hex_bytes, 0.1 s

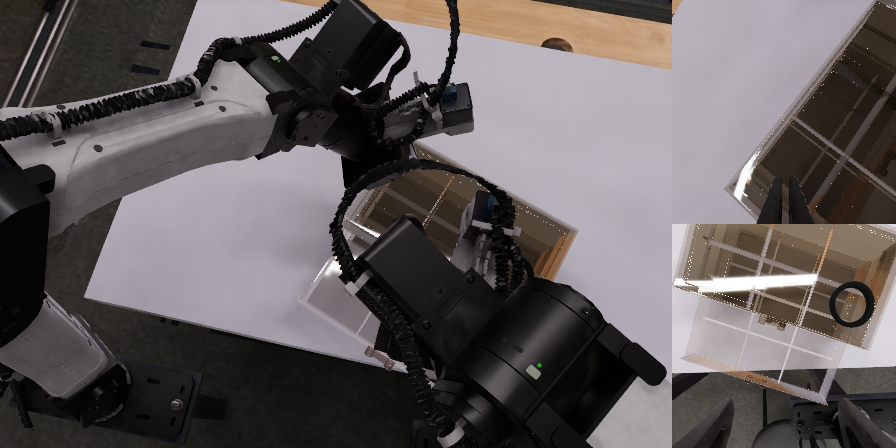R 104 531 95, 8 94 32, 97 0 -26, 75. L 83 591 288, 62 78 7, 10 1 -100, 5. Camera 709, 0 94 34, 100 0 0

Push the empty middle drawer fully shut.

71D76F7B87E07F08362B4800800800800800800EF2
